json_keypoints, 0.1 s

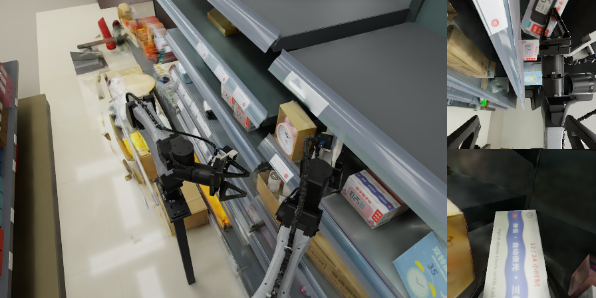R 387 -19 238, 83 55 -7, 56 -81 18, 52. L 158 32 171, 77 -64 -4, 2 -3 100, 92. Camera -91 -382 823, 28 62 -73, 91 -41 0
{"right": {"points": [287.9, -85.1, 245.7, 367.5, 10.5, 231.5, 407.5, -47.9, 244.3]}, "left": {"points": [65.2, 108.2, 175.6, 158.8, 29.7, 227.1, 156.4, 33.6, 114.9]}}

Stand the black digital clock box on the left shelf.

{"right": {"points": [254.8, -101.9, 255.4, 343.5, -16.6, 247.8, 372.3, -64.5, 255.0]}, "left": {"points": [63.0, 108.6, 182.7, 155.3, 31.0, 238.1, 154.8, 32.2, 124.9]}}
